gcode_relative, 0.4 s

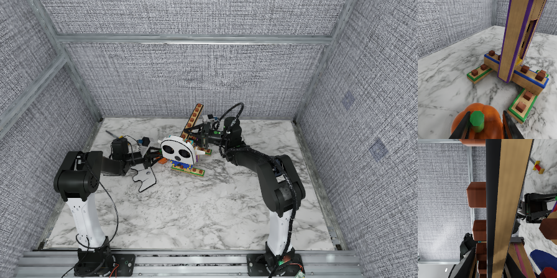R 419 19 249, 19 98 1, 0 1 -100, 27. L 449 162 69, 43 -87 -25, -89 -45 3, 35. Camera -128 -60 869, 64 -1 -77, 0 -100 1

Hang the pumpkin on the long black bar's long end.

T1 G91 G1 X-0.1 Y0.1 Z0.3 A0.0 B0.0 C0.0 S0.0
T2 G91 G1 X0.0 Y0.3 Z-0.7 A0.0 B0.0 C0.0 S36.0
